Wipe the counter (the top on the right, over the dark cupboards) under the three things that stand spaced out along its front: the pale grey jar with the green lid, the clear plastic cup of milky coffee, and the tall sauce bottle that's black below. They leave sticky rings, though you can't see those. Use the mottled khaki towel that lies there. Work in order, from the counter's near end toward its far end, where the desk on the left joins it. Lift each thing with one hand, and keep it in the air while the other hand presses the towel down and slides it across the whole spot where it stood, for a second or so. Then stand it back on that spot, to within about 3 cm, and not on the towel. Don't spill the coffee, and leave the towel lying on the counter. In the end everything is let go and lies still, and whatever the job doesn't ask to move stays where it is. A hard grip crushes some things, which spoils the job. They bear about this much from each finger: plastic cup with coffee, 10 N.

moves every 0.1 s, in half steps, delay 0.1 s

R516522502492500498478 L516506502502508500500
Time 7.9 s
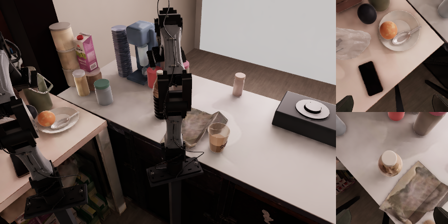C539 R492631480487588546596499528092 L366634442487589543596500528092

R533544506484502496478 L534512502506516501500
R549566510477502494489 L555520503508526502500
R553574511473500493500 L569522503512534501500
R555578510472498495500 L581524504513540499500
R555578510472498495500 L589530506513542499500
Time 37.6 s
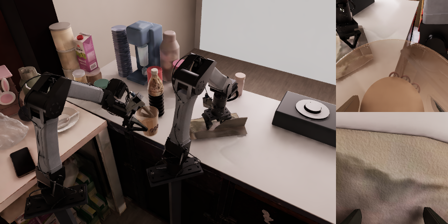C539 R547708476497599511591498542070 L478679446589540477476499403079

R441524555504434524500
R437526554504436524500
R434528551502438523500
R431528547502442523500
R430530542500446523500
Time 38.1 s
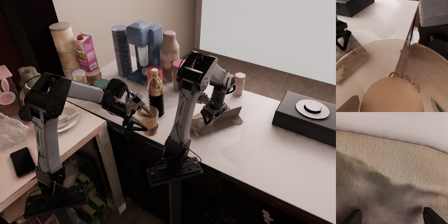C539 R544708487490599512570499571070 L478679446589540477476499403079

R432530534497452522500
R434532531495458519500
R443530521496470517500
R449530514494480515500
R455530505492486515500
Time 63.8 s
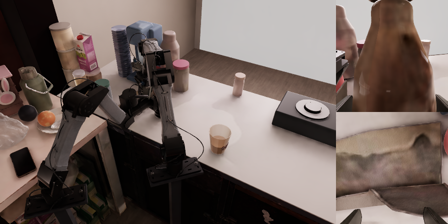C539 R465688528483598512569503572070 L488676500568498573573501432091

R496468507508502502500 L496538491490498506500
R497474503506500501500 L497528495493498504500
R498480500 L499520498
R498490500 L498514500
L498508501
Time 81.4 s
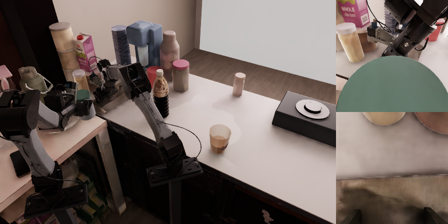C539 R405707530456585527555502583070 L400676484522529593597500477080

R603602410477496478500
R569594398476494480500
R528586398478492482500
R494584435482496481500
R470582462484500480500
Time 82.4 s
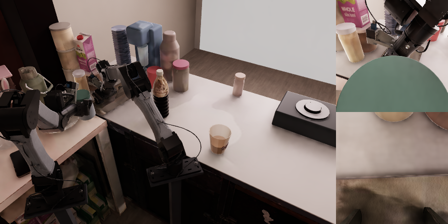C539 R404707528456586526554502584070 L400676484522529593597500477080

R604612495484508475500
R614602471479504470500
R622586456476502465500
R605588460478502466500
R581588467481502468500
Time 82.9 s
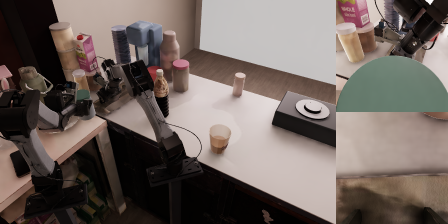C539 R411707528457587524554503584070 L400676484522529593597500477080

R563588472482504473500
R560586474484504473500
R560586474484504473500
R560586476484504473500
R558586475484504475500
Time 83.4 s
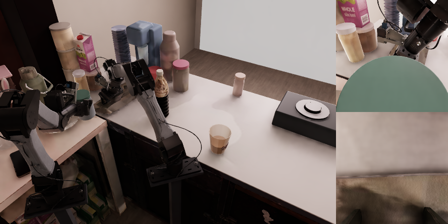C539 R412708528458588524554503584070 L400676484522529593597500477080

R558586475484504475500
R522588468485502484500
R487590462489498493500
R467590467490498491500
R458590471486500488500
R471596493488502483500
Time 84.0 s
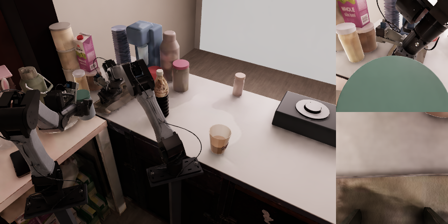C539 R409707529456586526553502584070 L400676484522529593597500477080

R497600514489506477500
R535608523486508474500
R564616526484510471500
R583616498484506473500
R603616476482502475500
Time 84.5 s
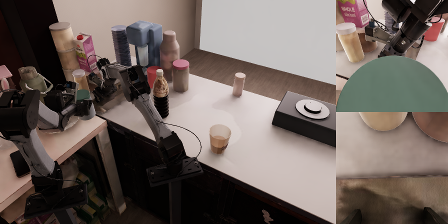C539 R403708532456586525553502585070 L400676484522529593597500477080

R626614451478500472500
R640608434474500465500
R643606422471500458500
R638600417472498456500
R639594415470496453500
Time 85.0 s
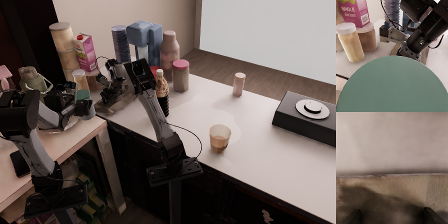C539 R415707527457588522551503586070 L400676484522529593597500477080

R643590414471498451500
R638584417471498450500
R635578421470496447500
R623574428471496450500
R613570436475494452500
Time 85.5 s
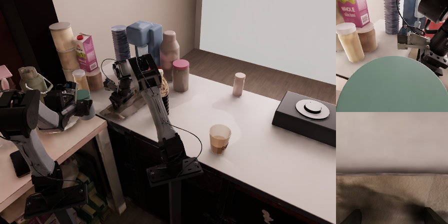C539 R431708515471595512549504587070 L400676484522529593597500477080

R593562449479496462500
R578554460483496469500
R566554467486498474500
R559554469485498476500
R556554473485500476500
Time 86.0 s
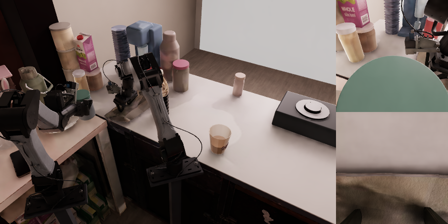C539 R437708511478597508546503589070 L400676484522529593597500477080

R554552474485500476500
R553552476487502478500
R551552476487502478500
R551552476487502478500
R551552476487502478500
R526524488493500486500 L504500509
R500494500500500492500 L506500518
R502472500500500492500 L508500533
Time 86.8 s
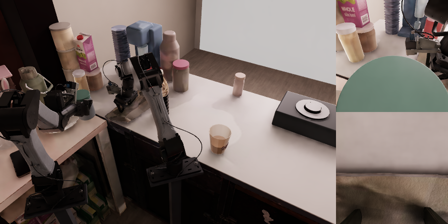C539 R438708511480598508546503589070 L400676484522529593597500477080

R505452503500502494500 L511500548
R500424508 L513498571
R496398516509500504500 L518496585
R498376518512500509522 L521500598
R504358516516500512522 L519502604
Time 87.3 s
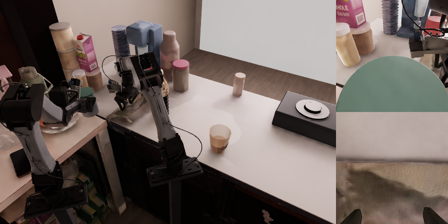C539 R441702508487599501547505588075 L403678493524531592597499475080

R507342514519500515511 L522504611
R512340511521500516500 L523506613
R515350508519500515500 L526512612
R516362504517498515500 L527518608
R512380503515498514500 L525524599502496500500
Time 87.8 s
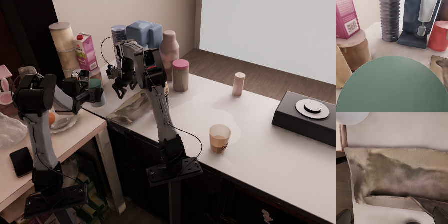C539 R444681506485599504547503588092 L407680514524530592597499475080

R512390503513498516500 L525528591
R508408502513498514500 L519534573
R505420503513498514500 L516538560
R501432502512498511500 L511540540
R501440502512498511500 L509538529
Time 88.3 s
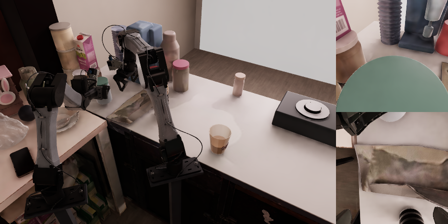C539 R446670505482598506547503588092 L411687527524530592597499475080

R501448504512498511500 L507532520
R501452504510498509500 L508528518
R501454502508498508500 L508524518
R499456504510498509500 L506528516
R499464506510498509500 L507528512
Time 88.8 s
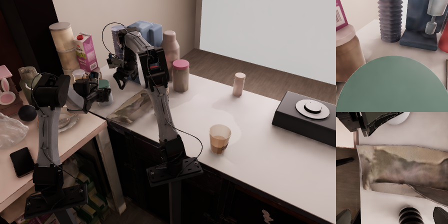C539 R446667505481598507547503588092 L411691529524529593597500475080

R500476500505500505500 L506528510
R500488502 L506530510496498501514
R497498503 L506528510496498501513
L506530508496498501508
L507534506
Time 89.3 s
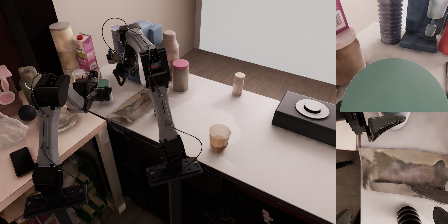C539 R446663505478597510546501589092 L411690530524527593597500475091

R500504502 L505534503496498501500
R500506502 L503522503
R500506502 L500508502
R500508500
R500508500 L500496502
